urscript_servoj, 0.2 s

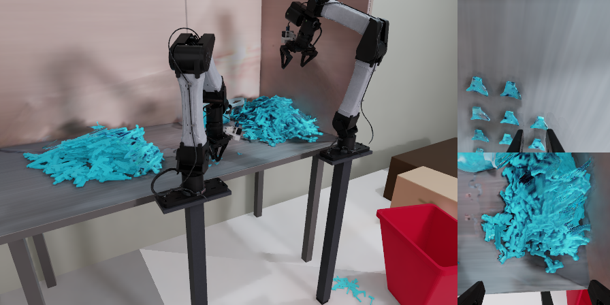R joints 15 77 97 -84 7 14, 272 -258 312, 44 -1 -90, -1 -100 0, 95. L joints -42 91 46 -43 0 38, 187 141 25, 4 -3 -100, -98 -17 -3, 22. Camera -767 620 505, 80 -45 -40, -49 -87 0
servoj([0.2694, 1.3468, 1.6931, -1.4720, 0.1224, 0.2481]) # right
rq_move(0) # right
servoj([-0.7326, 1.5918, 0.8082, -0.7467, -0.0008, 0.6587]) # left
rq_move(197) # left

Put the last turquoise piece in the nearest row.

servoj([-0.7569, 1.5593, 0.8912, -0.8265, 0.0076, 0.5023]) # left
rq_move(195) # left
